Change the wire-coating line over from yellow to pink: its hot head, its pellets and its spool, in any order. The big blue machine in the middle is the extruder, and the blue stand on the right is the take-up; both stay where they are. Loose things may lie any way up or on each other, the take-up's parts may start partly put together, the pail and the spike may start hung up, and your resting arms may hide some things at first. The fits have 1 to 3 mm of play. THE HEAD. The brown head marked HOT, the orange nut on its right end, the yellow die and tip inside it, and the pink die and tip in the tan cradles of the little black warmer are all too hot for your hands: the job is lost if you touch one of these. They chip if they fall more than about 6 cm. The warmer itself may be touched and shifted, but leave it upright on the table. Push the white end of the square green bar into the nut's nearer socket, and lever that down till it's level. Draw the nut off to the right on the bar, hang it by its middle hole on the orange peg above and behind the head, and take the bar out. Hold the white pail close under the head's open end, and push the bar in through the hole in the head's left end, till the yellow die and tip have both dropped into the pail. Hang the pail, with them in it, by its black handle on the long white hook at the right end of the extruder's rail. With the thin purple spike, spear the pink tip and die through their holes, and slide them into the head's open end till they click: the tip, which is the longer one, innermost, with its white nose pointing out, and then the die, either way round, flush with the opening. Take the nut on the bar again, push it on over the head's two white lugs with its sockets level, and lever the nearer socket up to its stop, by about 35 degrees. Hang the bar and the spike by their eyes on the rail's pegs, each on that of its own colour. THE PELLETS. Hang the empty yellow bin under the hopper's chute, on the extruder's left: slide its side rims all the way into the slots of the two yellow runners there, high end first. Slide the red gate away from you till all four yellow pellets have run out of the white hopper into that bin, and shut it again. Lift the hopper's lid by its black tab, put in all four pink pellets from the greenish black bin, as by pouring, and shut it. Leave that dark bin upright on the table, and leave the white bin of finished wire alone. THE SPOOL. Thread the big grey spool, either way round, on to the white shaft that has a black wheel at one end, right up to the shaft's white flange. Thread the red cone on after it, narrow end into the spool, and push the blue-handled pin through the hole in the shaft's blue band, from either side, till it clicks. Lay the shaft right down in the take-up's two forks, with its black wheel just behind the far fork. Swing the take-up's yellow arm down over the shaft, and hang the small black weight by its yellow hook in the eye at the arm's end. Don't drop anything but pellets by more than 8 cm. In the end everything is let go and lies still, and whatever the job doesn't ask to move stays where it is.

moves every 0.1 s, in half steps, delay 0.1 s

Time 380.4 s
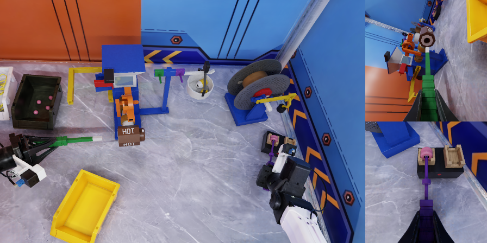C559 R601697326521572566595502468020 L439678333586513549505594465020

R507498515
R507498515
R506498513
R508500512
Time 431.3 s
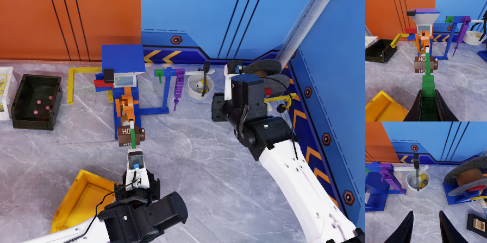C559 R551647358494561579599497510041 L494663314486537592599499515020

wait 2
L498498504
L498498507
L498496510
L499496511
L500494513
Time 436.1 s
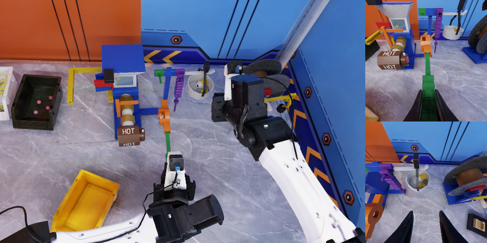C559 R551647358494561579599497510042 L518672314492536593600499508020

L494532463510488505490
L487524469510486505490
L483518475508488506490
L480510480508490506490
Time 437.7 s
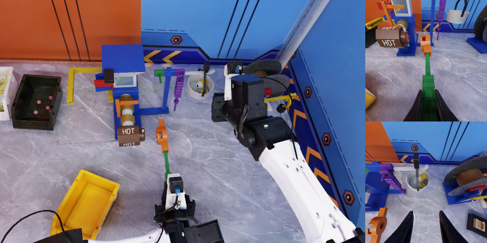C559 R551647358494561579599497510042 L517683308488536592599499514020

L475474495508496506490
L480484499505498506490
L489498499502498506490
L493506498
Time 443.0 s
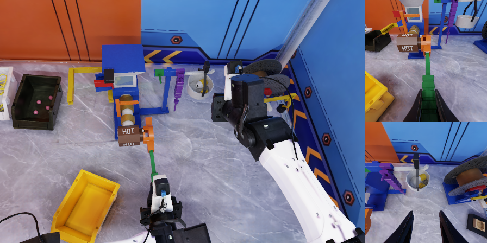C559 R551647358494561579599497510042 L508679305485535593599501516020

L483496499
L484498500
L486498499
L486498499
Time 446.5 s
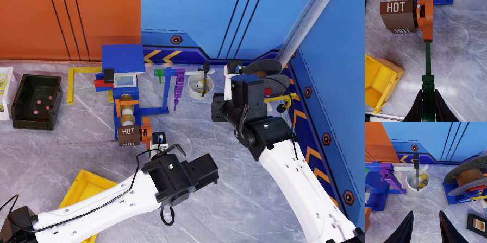C559 R551647358494561579599497510042 L507671307486591539598509516020

L483382544532502491490
L487380546535502488490
L487382546536500487490
L487382546536500487490
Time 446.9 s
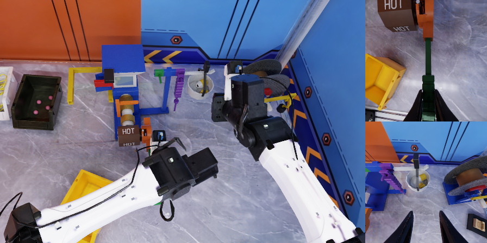C559 R551647358494561579599497510042 L506671307486592537599510514020

L487382546536500487490
L488382545539500487490
L490382546539500487490
L492376533539500484490
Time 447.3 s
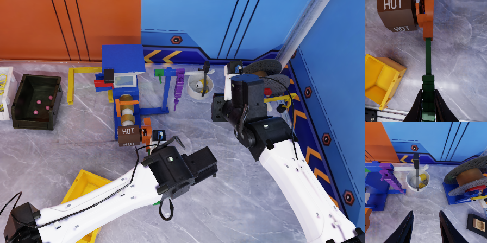C559 R551647358494561579599497510042 L506671306485592536599510513020

L494370524539500484490
L496364514539500484490
L495358504541500483490
L494352500540498482490
L494354500540498482490
L496354501540498482490
L496356501541502480490
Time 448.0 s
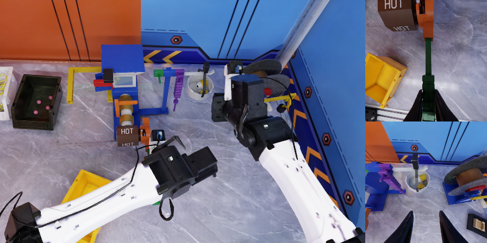C559 R551647358494561579599497510042 L505670306484592536598511516020

L498356504541504480490
L500356503541504480490
L500356503541504480490
L500358503541504480490
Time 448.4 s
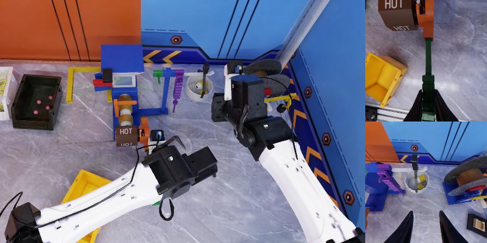C559 R551647358494561579599497510042 L505670306484592536598511516020

L500358503541504480490
L500356503541504480490
L500358503541504480490
L500356503541504480490
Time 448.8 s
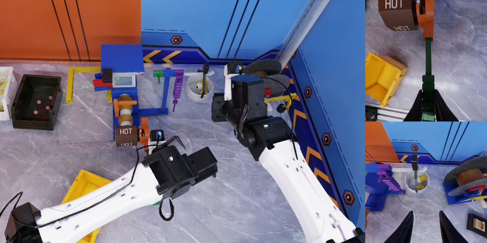C559 R551647358494561579599497510042 L505670306484592536598511516020

L500358503541504480490
L500358503541504480490
L500500500500500500490
hold
L499500508
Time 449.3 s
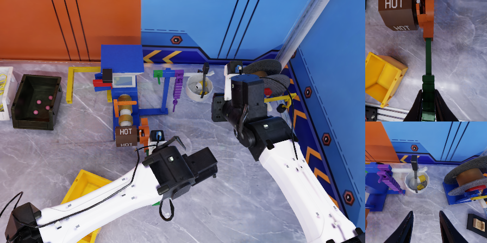C559 R551647358494561579599497510042 L505671306483592536598511516020

L502500514
L502500514
L502498514
L503498513
L505506512513502494506
L506514510525502489500
L508518512534502484500
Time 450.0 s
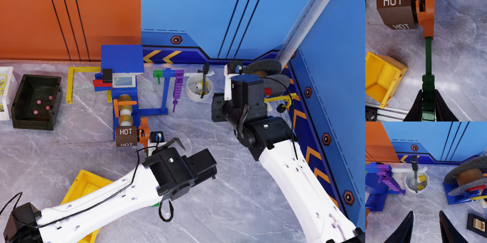C559 R551647358494561579599497510042 L504672305485591538598510515020

L515518514538500483500
L524520516540498482500
L527520519542496485500
L527514519545496488500
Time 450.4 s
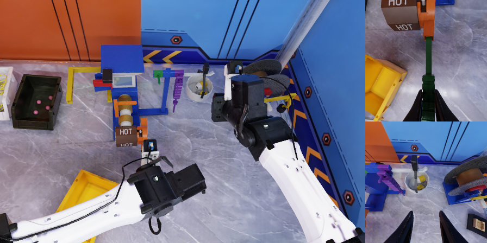C559 R551647358494561579599497510042 L502676304489585552599505513020

L527510519546494489500
L525504520549494492500
L525500520549494492500
L524498519550494494500
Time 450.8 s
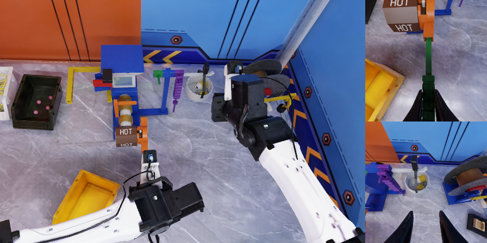C559 R551647358494561579599497510042 L502679304488576563599504514020

L524496519552496492500
L523494520553496494500
L521496519551496495500
L520500520550494496500
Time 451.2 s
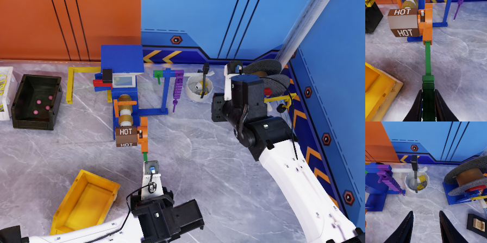C559 R551647358494561579599497510042 L503680305487563576599503514020

L519504518548494498500
L519504518550496499500
L519502518551496501500
L517496520552494502500
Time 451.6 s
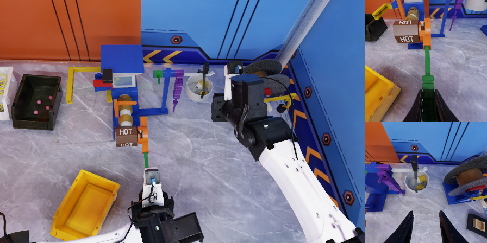C559 R551647358494561579599497510042 L503680305488550586599501514020

L519492518552494502500
L516494518543494500500
L516494518534494500500
L514496517526494499500
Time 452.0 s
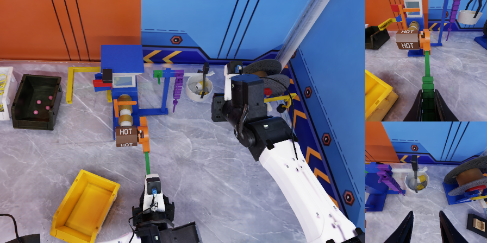C559 R551647358494561579599497510042 L504679305488538592599500513020

L513498518521494500500
L512502516518494500500
L510504515517494501500
L510506515517494501500
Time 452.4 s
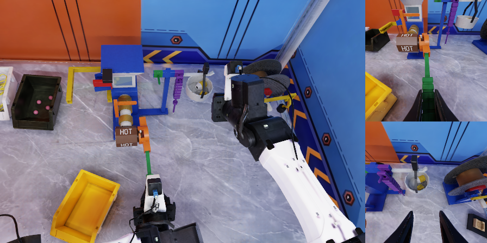C559 R551647358494561579599497510042 L505678305488536593599499513020

L509506516517494501500
L506500516510494499490
L502494517504496499490
L502484517503496495490
L502476517501496492490
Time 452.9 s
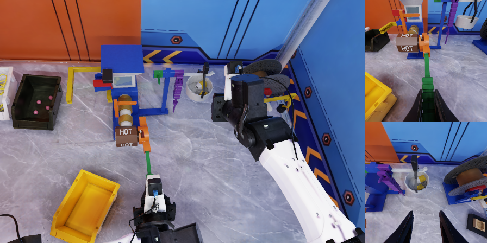C559 R551647358494561579599497510042 L505678305488536593599500513020

L502472517499494490490
L502474517501492489490
L502484517503490492490
L499494517506490495490
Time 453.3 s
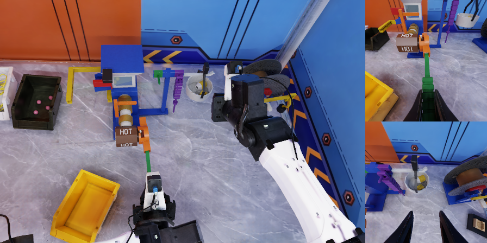C559 R551647358494561579599497510042 L505677305488540591599499513020

L497498515507490496490
L497502515508490501490
L496508514508490503490
L496508514508490503490
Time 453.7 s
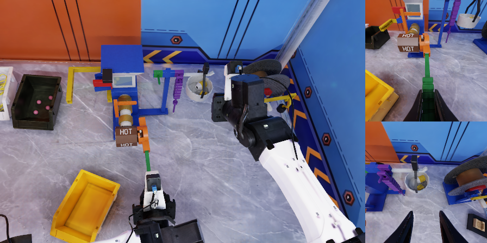C559 R551647358494561579599497510042 L504676305488541590599499514020

L497510515508492503490
L500510516508492503490
L500510516508492503490
L500510516508492503490
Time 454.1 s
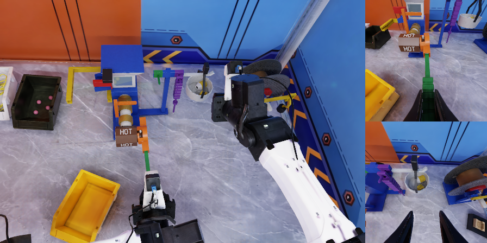C559 R551647358494561579599497510042 L504676305487541590599498515020

L500510516508492503490
L499510514508494503490
L496508514508494503490
L496506514507496502490
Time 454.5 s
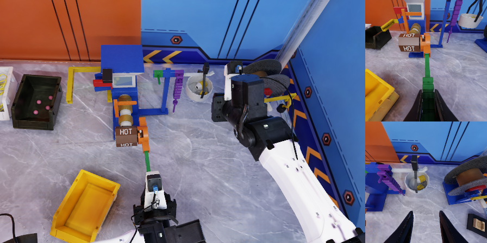C559 R551647358494561579599497510042 L504676305486541590599499516020

L496506514507496502490
L495500512503496503490
L496494511498496501490
L495488510494496500490
L495488510493496501490
L494484508492496499490
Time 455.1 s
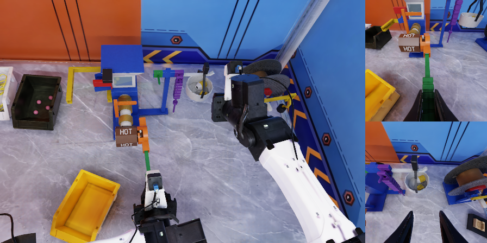C559 R551647358494561579599497510042 L504675305485543589599500516020

L494482508489496499490
L494480508487496498490
L494482508487496498490
L491482508487498498490
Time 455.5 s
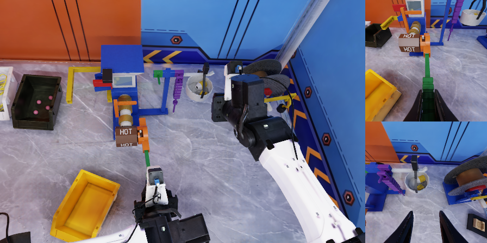C559 R551647358494561579599497510042 L505673305485548586599501517020

L491480508487498498490
L491478508487498498490
L492476509488498495490
L491476508488500495490
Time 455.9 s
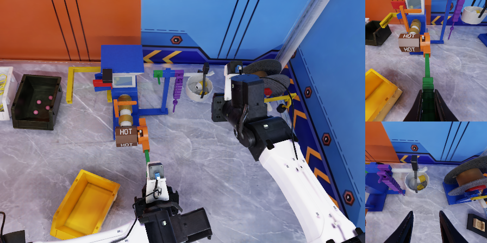C559 R551647358494561579599497510042 L505671306485553583598501517019

L489476509486500496490
L489474509486500496490
L489474509486502496490
L487476509486502496490
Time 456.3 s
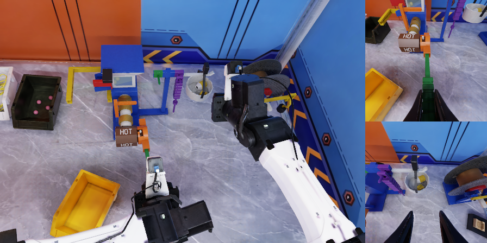C559 R551647358494561579599497510042 L505669306486559580599501517019

L488474510486502496490
L488474510485502497490
L489476509487502498490
L487476509487502498490
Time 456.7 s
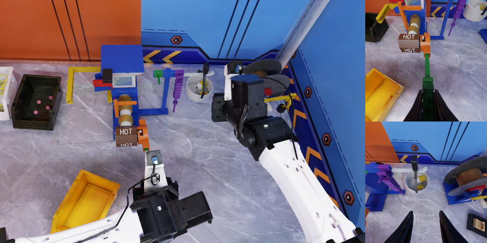C559 R551647358494561579599497510042 L504666307487564575599500516019

L487476509486502499490
L488474510485502497490
L488476510487502498490
L487480509487502498490
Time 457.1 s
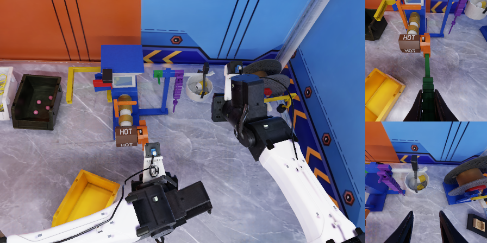C559 R551647358494561579599497510042 L504663308489570570599500516019

L488480510489502499490
L488478510486502499490
L488478510487502498490
L491482511487504500490
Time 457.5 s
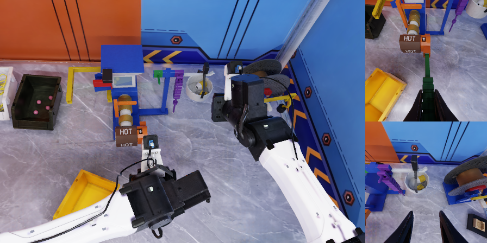C559 R551647358494561579599497510042 L503661309491575566599499515019

L491484511489504502490
L492482512487504500490
L494486511489502502490
L495486512490502504490
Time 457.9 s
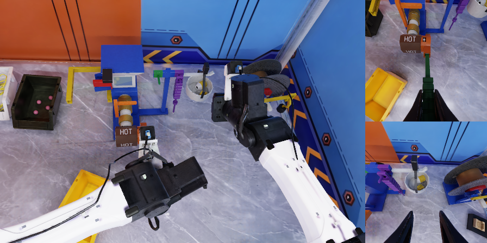C559 R551647358494561579599497510042 L502658310493579560599498515019

L495486512490502504490
L495486512489504502490
L494486511489504502490
L495486512489502502490
